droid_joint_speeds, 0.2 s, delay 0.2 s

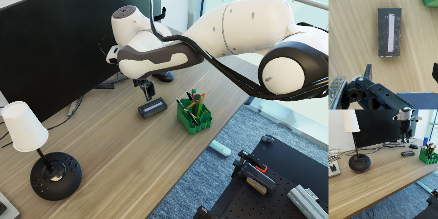R joints -11 56 17 -65 -24 117 -64, 761 -27 142, -2 -10 -99, -97 26 0, 88. Camera 232 436 842, 44 -49 -75, -74 -67 0

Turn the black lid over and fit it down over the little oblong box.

[-0.03, -0.01, 0.04, -0.02, -0.03, 0.00, 0.04, 0.00]
